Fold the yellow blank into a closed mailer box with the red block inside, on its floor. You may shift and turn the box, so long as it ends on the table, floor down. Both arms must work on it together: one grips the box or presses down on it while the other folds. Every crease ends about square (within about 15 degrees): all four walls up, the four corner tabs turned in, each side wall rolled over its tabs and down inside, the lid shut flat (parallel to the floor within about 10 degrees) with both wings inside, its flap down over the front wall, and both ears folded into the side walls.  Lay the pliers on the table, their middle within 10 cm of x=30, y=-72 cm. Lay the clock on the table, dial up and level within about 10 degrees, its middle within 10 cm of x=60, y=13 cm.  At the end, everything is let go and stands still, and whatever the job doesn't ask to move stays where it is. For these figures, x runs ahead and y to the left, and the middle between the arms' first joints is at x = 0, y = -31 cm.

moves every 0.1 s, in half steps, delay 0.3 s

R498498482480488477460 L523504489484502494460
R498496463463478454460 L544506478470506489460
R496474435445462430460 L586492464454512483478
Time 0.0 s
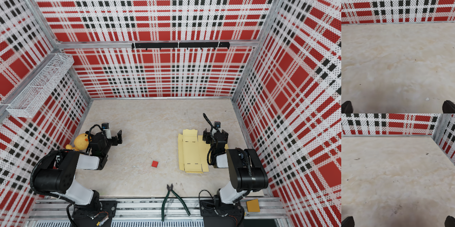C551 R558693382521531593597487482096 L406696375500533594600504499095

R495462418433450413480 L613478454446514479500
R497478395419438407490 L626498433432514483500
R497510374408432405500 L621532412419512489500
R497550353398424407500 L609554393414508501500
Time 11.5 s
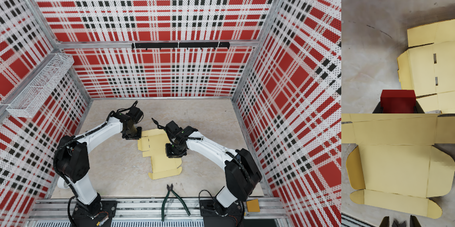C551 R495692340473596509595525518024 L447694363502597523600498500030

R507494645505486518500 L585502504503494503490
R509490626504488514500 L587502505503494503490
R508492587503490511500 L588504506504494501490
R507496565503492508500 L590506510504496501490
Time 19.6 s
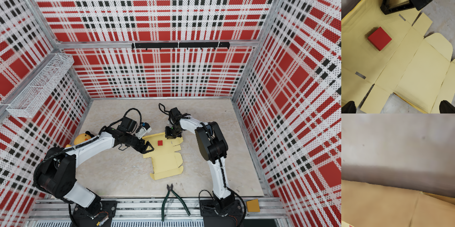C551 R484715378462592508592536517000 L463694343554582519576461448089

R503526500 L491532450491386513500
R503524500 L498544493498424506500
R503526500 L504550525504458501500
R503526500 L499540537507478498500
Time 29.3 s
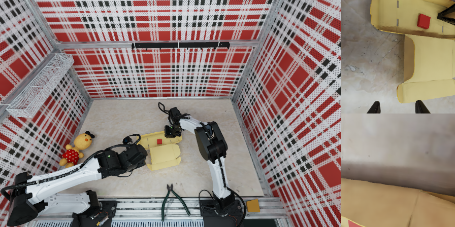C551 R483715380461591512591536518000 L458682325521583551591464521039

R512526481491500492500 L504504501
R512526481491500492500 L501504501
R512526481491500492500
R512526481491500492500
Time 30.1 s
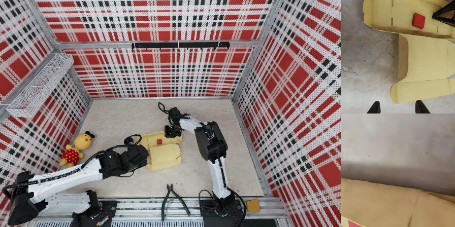C551 R483715380461591512591536518000 L460682325522583552590462521039

R512526481491500492500 L505516515472506550500
R512526481491500492500 L537528546463508566500
R512526481491500492500 L552540568460508569500
R512526481491500492500 L531558562473506545500
R512526481491500492500 L504568544486504522500
R512526481491500492500 L468558515491502510500
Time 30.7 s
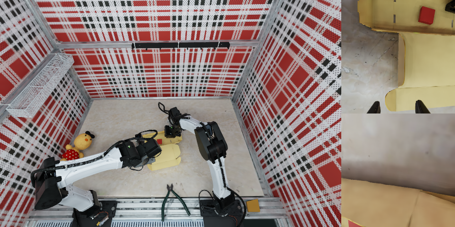C551 R483715380461591512591536518000 L469687333500592539597491523039

R512526481491500492500 L471546512493500505500
R512526481491500492500 L484530509
R512526481491500492500 L492516506
R512526481491500492500 L497508503
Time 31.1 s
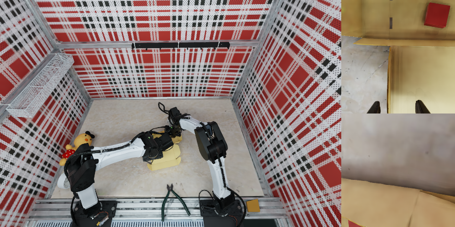C551 R483715380461591512591536518000 L469698338490594533597502523039

R512526481491500492500 L494506500
R512526481491500492500 L493506499
R512526481491500492500 L493506499495502503500
R512526481491500492500 L493506499
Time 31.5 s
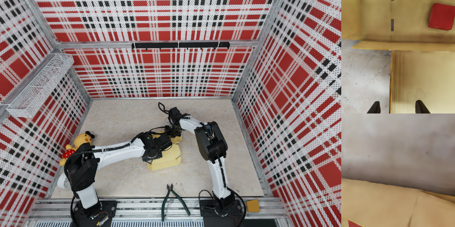C551 R483715380461591512591536518000 L469699339491594534597501523039

R512526481491500492500 L493504499
R512524481491500492500 L494502498
R512526481491500492500 L497500497
R512526481491500492500
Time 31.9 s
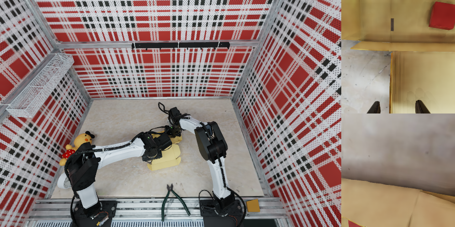C551 R483715380461591512591536518000 L469700339490594532598503522039

R512526481491500492500
R512526481491500492500
R512526481491500492500
R512526481491500492500
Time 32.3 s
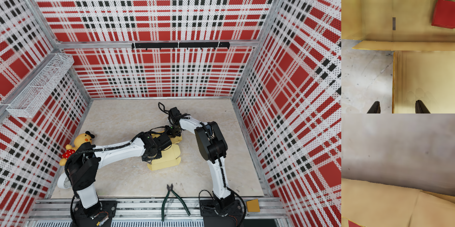C551 R483715380461591512591536518000 L468700339490594531598503522039

R512526481491500492500 L501498501501500499461
R512526481491500492500 L501498501501500499461
R512526481491500492500 L501500501500500500483
R512526481490500491500 L506498502
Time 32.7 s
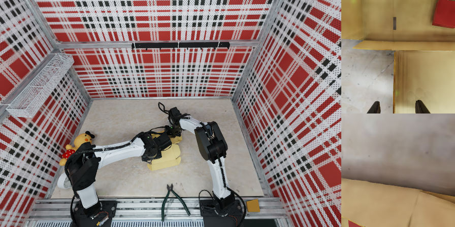C551 R483715380461591512591536518000 L468700339490594531598504522017

R513526479490500491500 L507498504
R512526481491500492500 L507498504
R510524482491500492500 L506498502
R510524482491500492500 L506498502
R512524481491500492500 L506498502
R510524482491500492500 L504498501
R510524482491500492500 L506494505498502496498
R510524482491500492500 L508492509495502493498
R510524482491500492500 L506490514494502492498
R510524482491500492500 L505488515494502492498
R510524482491500492500 L504492517495502493498
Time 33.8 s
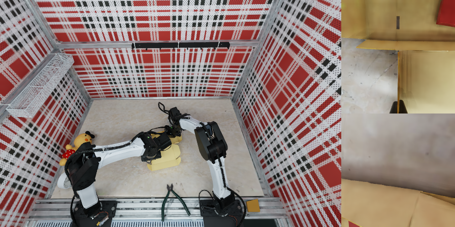C551 R483715381461591512591536518000 L467700338489595530597505522002

R510524482491500492500 L500494518497500495498
R510524482491500492500 L501494517
R510524482491500492500 L501496517
R510524482491500492500 L501498514
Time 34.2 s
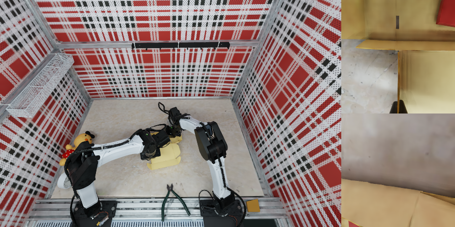C551 R483715381461591512591536518000 L467699339491596525598503522002

R510524482491500492500 L501498514
R510524482491500492500 L502498513
R510524482491500492500 L502498513
R510524482491500492500 L502498513
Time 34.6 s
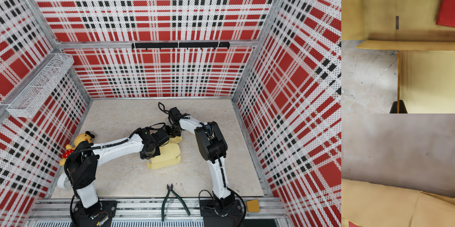C551 R483715381461591512591536518000 L467699340492597524598503522002

R510524482491500492500 L503498511
R510524482491500492500 L503498508
R510524482491500492500 L505498507
R510524482491500492500 L503498505
R510524482491500492500 L503498505
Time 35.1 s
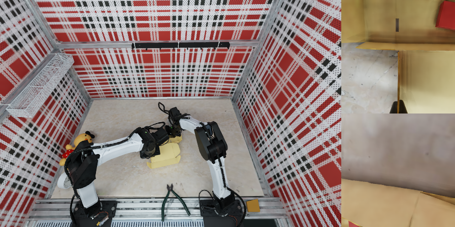C551 R483715381461591512591536518000 L466699340492597524598503522002

R510524482491500492500 L504498504
R510524482491500492500 L504498504
R510524482491500492500 L504498504
R510524482491500492500 L503498503
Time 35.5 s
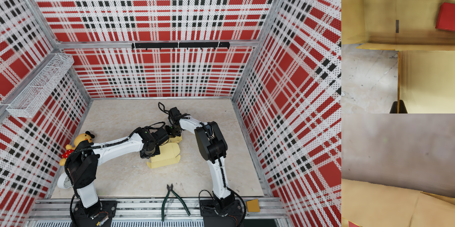C551 R483715381461591512591536518000 L466699341492597525598503522002

R510524482491500492500 L504498501
R510524482491500492500 L504498501
R510524482491500492500 L504498501
R510524482491500492500 L504498501
R510524482491500492500 L504498501
R510524482491500492500 L504498501
R510524482491500492500 L504498501
R510524482491500492500 L503498503
R510524482491500492500 L504498501
R510524482491500492500 L504498501501500499539
R510524482491500492500 L504498501501500499539
R510524482491500492500 L496500496499500501525
R510524482491500492500 L478508480491500510500
R510524482491500492500 L472510475488500513500
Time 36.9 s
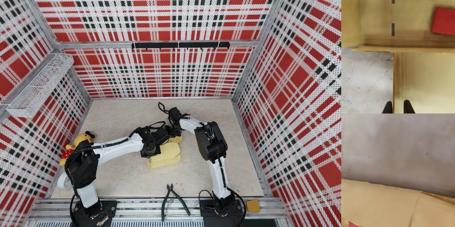C551 R483715381461591512591536518000 L470698344497595530598496522039

R510524482491500492500 L473510476489500512500
R510524482491500492500 L476510479491500510500
R510524482491500492500 L482478478493500507500
R510524482491500492500 L486446477497498503500
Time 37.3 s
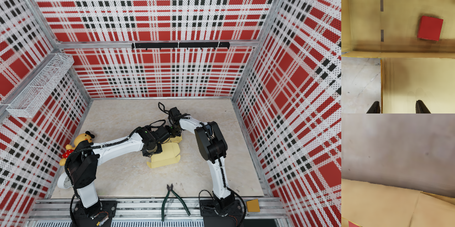C551 R483715381461591512591536518000 L469698343496596529598497522039

R510524482491500492500 L493408472514496481500
R510524482491500492500 L498376469532492458500
R510524482491500492500 L483388450546492442500
R510524482491500492500 L473418444550492435500
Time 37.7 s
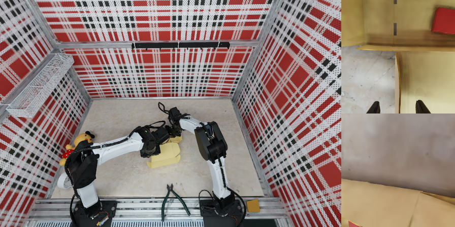C551 R483715381461591512591536518000 L467695341493596526597501522039

R510524482491500492500 L467472449537494453500
R510524482491500492500 L478498464526494467500
R510524482491500492500 L501500490516496479500
R510524482491500492500 L509498502510496485500
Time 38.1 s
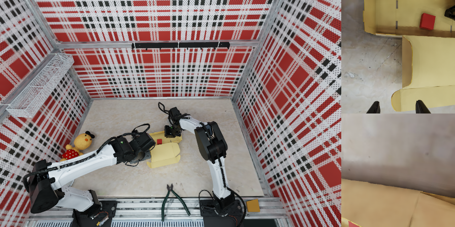C551 R483715381461591512591536518000 L458683328516588544594473521039

R510524482491500492500 L515486510509496487500
R510524482491500492500 L515484510509498490500
R510524482491500492500 L509488508508498491500
R510524482491500492500 L509488505507498493500
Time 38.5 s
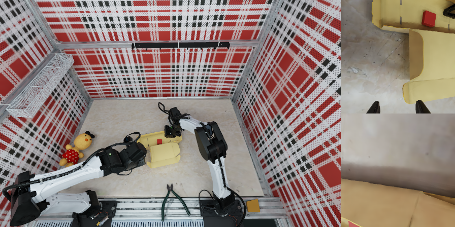C551 R483715381461591512591536518000 L457684326520585548592467521039

R510524482491500492500 L507490504505498494500
R510524482491500492500 L506492502504500496500
R510524482491500492500 L503494503
R510524482491500492500
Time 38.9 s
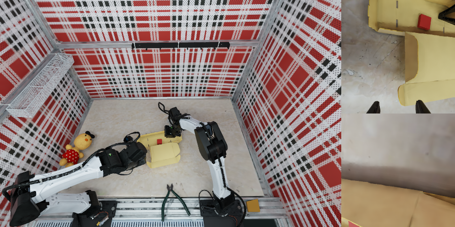C551 R483715381461591512591536518000 L458683327521584550591464521039

R510524482491500492500
R510524482491500492500
R510524482491500492500
R510524482491500492500
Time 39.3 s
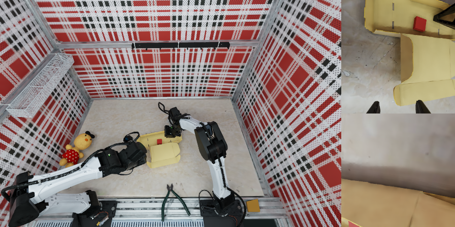C551 R483715381461591512591536518000 L459682327523583551591463520039

R510524482491500492500
R510524482491500492500
R510524482491500492500 L503522481477520487460
R510524482491500492500 L509540463456542474460
R510524482491500492500 L505562461438548461482
R510524482491500492500 L512566462432552450500
R510524482491500492500 L535566475451536456500
R510524482491500492500 L554564487473522468500
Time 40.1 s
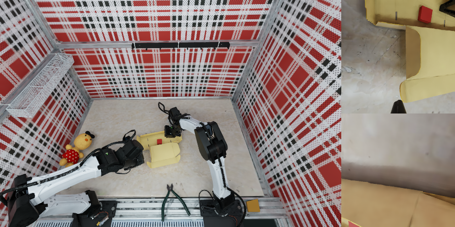C551 R483715381461591512591536518000 L455690326534588532589458520000

R510524482491500492500 L563540489488516481500
R510524482491500492500 L556518497494508489500
R510524482491500492500 L541496502493504502500
R510524482491500492500 L529486504491502513500
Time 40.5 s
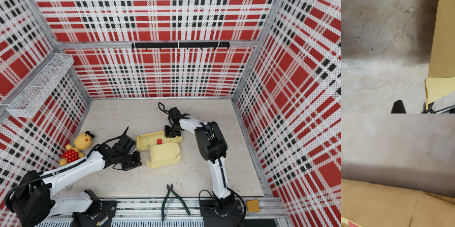C551 R483715381461591512591536518000 L457700324545588514586453521000

R510524482491500492500 L526476513491500522500
R510524482491500492500 L523478510490500526500
R510524482491500492500 L513488503490498523500
R510524482491500492500 L506494500491498519500
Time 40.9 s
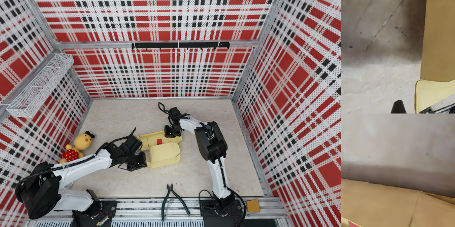C551 R483715381461591512591536518000 L464698326541591510589458519000

R510524482491500492500 L503498497491498516500
R510524482491500492500 L510498498492498515500
R510524482491500492500 L511496497493500507500
R510524482491500492500 L508492494496502502500
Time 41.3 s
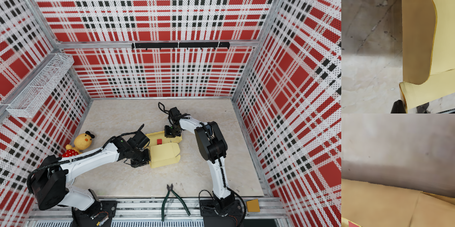C551 R483715381461591512591536518000 L465697327533594509592465519000

R510524482491500492500 L495490493497504495500
R510524482491500492500 L485486492499506489500
R510524482491500492500 L466490518499508489500
R510524482491500492500 L449496548501506490500
